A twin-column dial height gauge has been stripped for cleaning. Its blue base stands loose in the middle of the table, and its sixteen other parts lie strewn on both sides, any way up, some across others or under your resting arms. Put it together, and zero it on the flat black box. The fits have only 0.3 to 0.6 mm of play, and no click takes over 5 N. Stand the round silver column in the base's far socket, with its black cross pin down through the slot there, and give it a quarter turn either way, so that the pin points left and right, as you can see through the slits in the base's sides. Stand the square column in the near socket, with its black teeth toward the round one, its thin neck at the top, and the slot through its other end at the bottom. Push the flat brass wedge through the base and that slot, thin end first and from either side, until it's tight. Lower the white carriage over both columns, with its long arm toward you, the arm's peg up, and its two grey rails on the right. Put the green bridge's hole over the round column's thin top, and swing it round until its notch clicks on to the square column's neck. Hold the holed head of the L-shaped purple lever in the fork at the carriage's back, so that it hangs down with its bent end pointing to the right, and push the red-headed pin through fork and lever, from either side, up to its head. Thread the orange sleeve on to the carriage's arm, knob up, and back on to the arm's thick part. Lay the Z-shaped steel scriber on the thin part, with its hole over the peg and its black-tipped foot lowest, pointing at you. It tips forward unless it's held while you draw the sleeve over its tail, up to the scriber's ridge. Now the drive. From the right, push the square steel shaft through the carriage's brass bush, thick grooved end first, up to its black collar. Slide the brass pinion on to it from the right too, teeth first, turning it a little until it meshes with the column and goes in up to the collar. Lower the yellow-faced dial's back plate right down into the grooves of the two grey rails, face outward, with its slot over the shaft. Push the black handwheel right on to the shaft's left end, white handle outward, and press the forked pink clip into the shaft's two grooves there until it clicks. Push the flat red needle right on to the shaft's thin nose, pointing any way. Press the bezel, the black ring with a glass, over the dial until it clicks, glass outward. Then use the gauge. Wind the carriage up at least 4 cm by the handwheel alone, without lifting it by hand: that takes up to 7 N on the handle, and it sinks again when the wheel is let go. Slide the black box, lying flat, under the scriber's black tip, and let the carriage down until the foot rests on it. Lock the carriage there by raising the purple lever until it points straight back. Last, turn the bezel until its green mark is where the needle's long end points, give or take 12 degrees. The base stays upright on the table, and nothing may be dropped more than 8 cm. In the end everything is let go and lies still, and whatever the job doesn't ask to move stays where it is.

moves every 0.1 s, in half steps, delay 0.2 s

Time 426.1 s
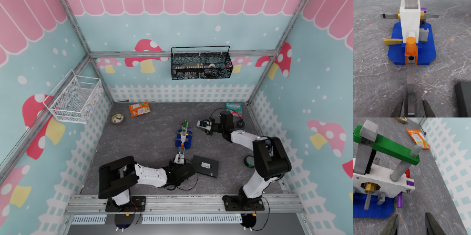C551 R533689384425546547518445582037 L508711342517552584598497482022

R594570513470530451513
R597578507467528448509
R599584497466524447513
R601582490466522447508
